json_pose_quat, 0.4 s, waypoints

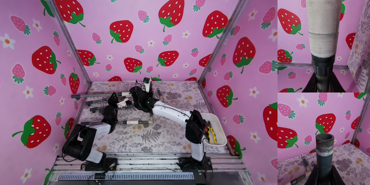R 422 -23 304, 90 -42 -10, -42 -91 2, 21. L 410 232 220, 100 5 6, 6 0 -100, 22. Camera -133 45 894, 64 1 -77, -1 -100 -2
{"right": {"position": [0.422, -0.023, 0.304], "rotation": [0.151, 0.727, -0.151, 0.653], "gripper": 0.021}, "left": {"position": [0.410, 0.232, 0.220], "rotation": [0.526, -0.497, 0.474, -0.502], "gripper": 0.022}}

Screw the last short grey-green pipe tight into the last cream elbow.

{"right": {"position": [0.422, -0.027, 0.309], "rotation": [0.153, 0.726, -0.152, 0.653], "gripper": 0.000}, "left": {"position": [0.410, 0.230, 0.219], "rotation": [0.525, -0.486, 0.485, -0.503], "gripper": 0.000}}
